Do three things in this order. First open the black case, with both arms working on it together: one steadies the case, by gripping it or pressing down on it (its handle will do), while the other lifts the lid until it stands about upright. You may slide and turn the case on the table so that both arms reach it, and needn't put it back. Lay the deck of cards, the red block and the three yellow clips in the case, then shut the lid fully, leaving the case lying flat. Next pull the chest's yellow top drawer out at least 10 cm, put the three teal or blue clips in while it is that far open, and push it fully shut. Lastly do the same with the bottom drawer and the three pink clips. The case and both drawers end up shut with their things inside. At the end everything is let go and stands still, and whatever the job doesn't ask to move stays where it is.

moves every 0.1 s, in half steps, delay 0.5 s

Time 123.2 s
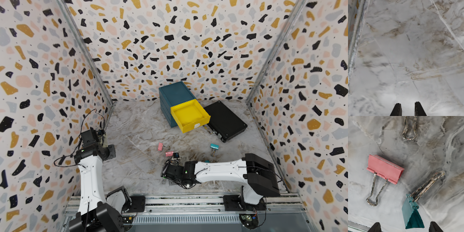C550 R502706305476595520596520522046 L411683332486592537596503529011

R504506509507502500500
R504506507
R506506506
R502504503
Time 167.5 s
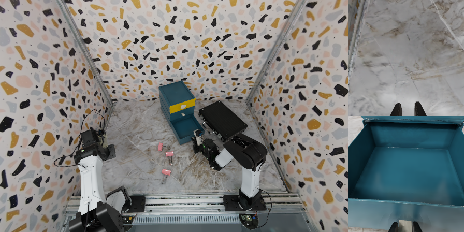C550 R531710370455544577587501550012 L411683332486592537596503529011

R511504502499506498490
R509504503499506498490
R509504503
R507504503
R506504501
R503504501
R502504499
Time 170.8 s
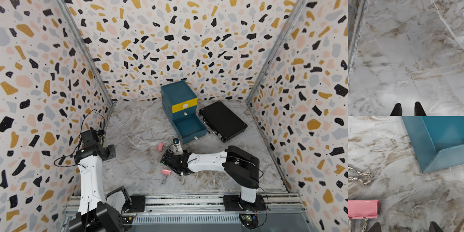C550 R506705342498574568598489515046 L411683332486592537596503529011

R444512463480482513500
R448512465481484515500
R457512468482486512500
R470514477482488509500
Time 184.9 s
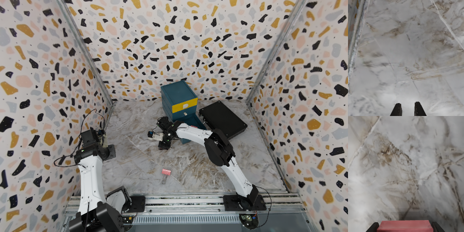C550 R480710358463593498512507599049 L411683332486592537596503529011

R617486590513512494490
R594508587517508496490
R555544557513502498490
R526570536512498499490
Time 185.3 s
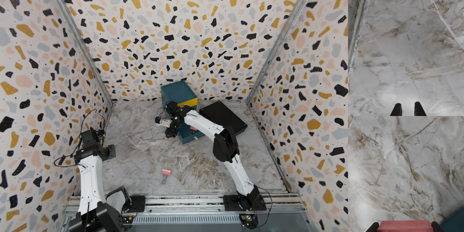C550 R495693372468595502525507597049 L411683332486592537596503529011

R511588505504496499490
R503588491499496498490
R506572484496498498490
R510560479494498494490
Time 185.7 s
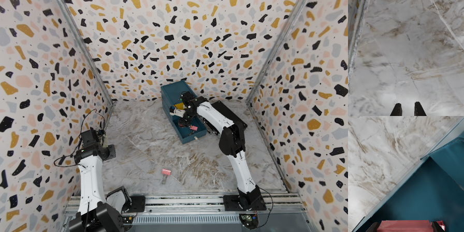C550 R513691387471595509534502594049 L411683332486592537596503529011

R509542482495498496490
R508528483495498496490
R505516489
R503510491
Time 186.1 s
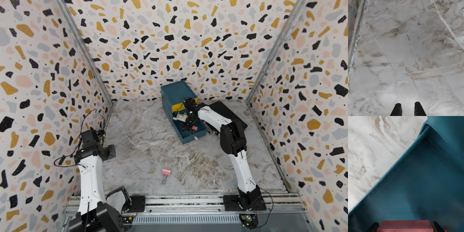C550 R518706389473596509535501594049 L411683332486592537596503529011

R504512488
R504512488
R504512488
R503508491
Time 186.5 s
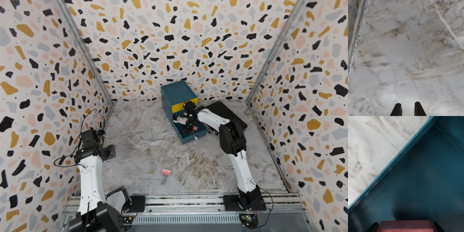C550 R518711388474596507535502594049 L411683332486592537596503529011

R501502494
hold
hold
hold
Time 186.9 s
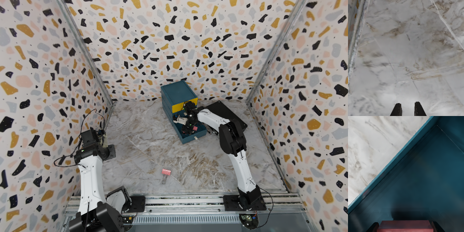C550 R519712387474596507535503594049 L411683332486592537596503529011

R506502494496500498518
R508502487493500497518
R511482481489500495514
R516460473487500494500
R511424473488498496500
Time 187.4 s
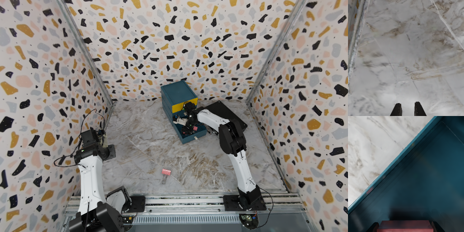C550 R519713387475597506534503594049 L411683332486592537596503529011

R506394472489494498500
R485372452494472506500
R467366426497448509500
R450390389499422513500
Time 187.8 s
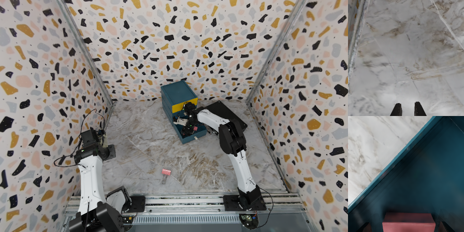C550 R520713385476597504534505594065 L411683332486592537596503529011

R437402372501404516500
R434428361502394518500
R439450361501390516500
R447476362500390514500
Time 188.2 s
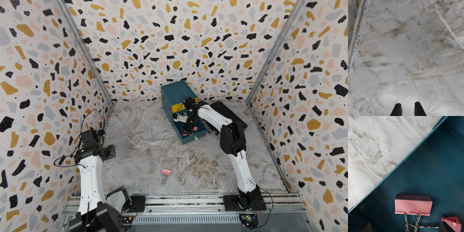C550 R520701383478598499528507596065 L411683332486592537596503529011

R457494363499390513500
R462510362497390509500
R462516367497390509500
R459524373497394509500
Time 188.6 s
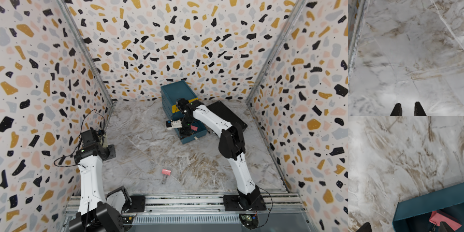C550 R509693366478597488482508598065 L411683332486592537596503529011

R464540377492400506500
R475542404489422502500
R484534429491442501500
R493508464492466503500
